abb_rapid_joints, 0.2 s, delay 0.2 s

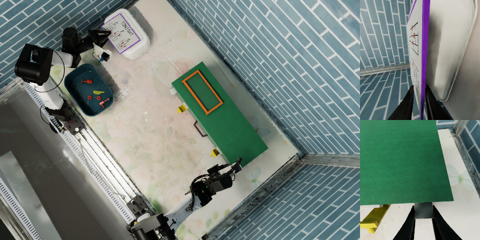R joints -10 98 51 2 -4 -3, 429 -371 70, 69 -6 -72, -9 -100 -1, 28. L joints 37 110 36 51 39 104, 401 471 70, 95 -8 -31, -31 0 -95, 23. Camera 307 -181 1269, 8 10 -99, 77 -64 0
T_ROB_R: MoveAbsJ [-10.2,97.6,50.7,1.6,-3.8,-3.4], vmax, fine, tool0;
T_ROB_R: g_MoveTo 28.4;
T_ROB_L: MoveAbsJ [37.1,110.3,36.1,51.2,39.5,103.6], vmax, fine, tool0;
T_ROB_L: g_MoveTo 23.2;

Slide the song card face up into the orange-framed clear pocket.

T_ROB_R: MoveAbsJ [-10.0,97.8,50.1,0.9,-4.1,-3.7], vmax, fine, tool0;
T_ROB_R: g_MoveTo 43.4;
T_ROB_L: MoveAbsJ [36.8,105.3,37.9,45.5,39.7,103.3], vmax, fine, tool0;
T_ROB_L: g_MoveTo 0.0;
